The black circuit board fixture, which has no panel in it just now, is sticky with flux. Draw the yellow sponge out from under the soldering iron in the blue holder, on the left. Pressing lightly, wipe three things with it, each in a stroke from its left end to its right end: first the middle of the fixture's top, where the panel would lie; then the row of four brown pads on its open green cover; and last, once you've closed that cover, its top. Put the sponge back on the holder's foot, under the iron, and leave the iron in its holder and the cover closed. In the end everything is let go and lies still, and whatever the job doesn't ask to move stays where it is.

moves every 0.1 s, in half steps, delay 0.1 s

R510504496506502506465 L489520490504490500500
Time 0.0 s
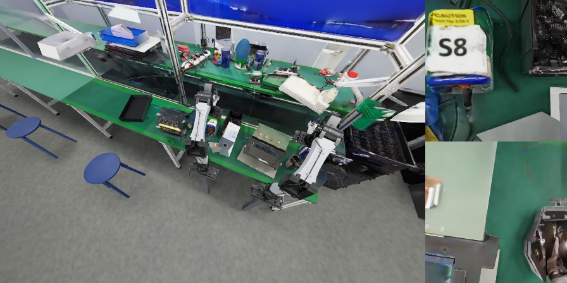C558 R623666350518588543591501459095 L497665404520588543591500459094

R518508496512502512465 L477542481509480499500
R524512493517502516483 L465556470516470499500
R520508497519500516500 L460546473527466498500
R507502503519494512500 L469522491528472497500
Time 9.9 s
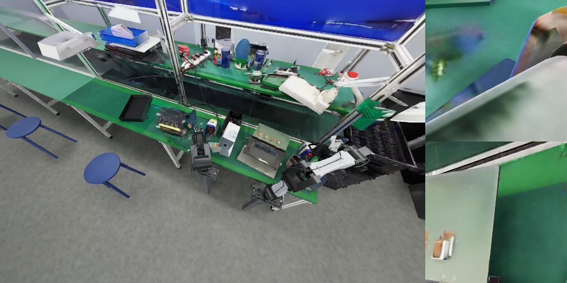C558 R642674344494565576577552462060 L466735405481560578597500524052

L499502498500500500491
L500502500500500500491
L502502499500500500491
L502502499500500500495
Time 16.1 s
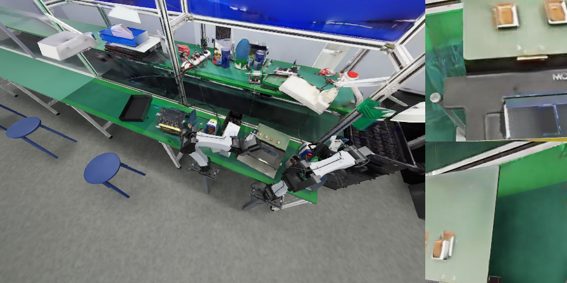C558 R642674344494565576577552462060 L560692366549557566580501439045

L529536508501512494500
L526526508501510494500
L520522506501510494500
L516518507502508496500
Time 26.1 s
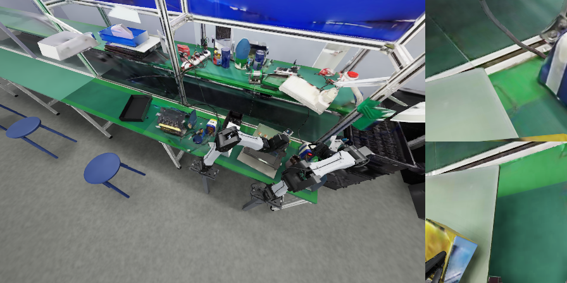C558 R642674344494565576577552462060 L620694371576540551557495418045

L501508502
L501506502
L501506502
L500508500
L500506500
L501506502
L501506502
L500506500
L500506500
L500506500
L501506502
R497512518506508506500 L475504494499498503500
R493524535511518514500 L450502488498496504500
R491530546515524517500 L423498482497494507500
R495520553519524516500 L406474478498492504500
R506506548519524512500 L414456483500490500500
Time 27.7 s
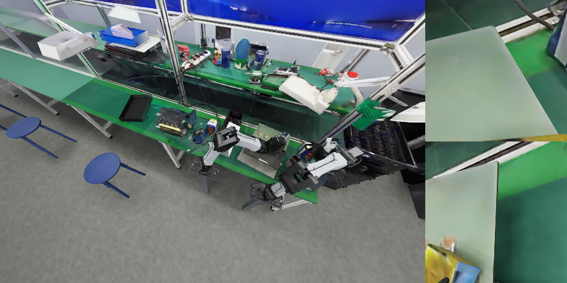C558 R639680348495563577570558458060 L613699368574546550558496418045

R511504548521524511500 L412456484500488500500
R507504550521524511500 L406474485499488506500
R504504545518522510500 L407490487498488508500
R507504545518522510500 L403492487497488511500
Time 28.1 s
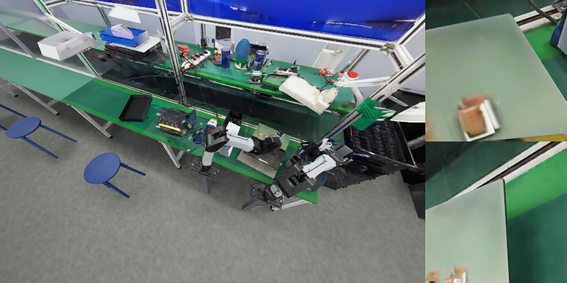C558 R638684354499557582560566455060 L601693365572546552560495420045

R512506547518526510500 L400490486497488511500
R510508543517524508500 L406492488499488510500
R514508545518526510500 L403492487499488510500
R519506550519528512500 L398496488498488513500
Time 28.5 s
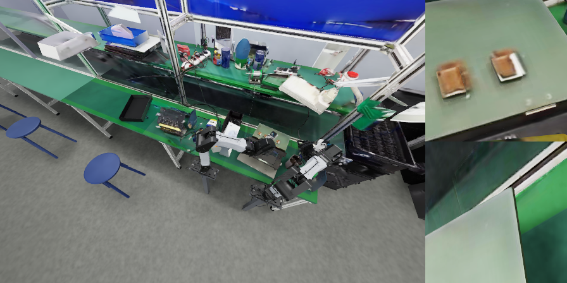C558 R636689359502552585549574454060 L589691361569549553563495422045

R518504548518526510500 L402500490498488513500
R522504550520526513500 L398500490498488513500
R525504553522526517500 L395502490499486514500
R526506550520524518500 L399506489499488514500
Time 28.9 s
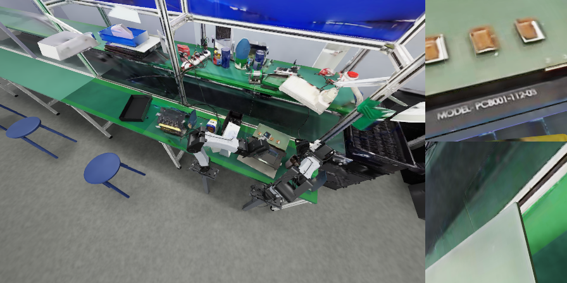C558 R636693366506546588536581454060 L576689357566553554565495424045

R529512550518522522500 L396504491501486516500
R530510549519522523500 L393506493501486516500
R529508548520520521500 L396508496501486516500
R524516546518518522500 L403510499502486515500
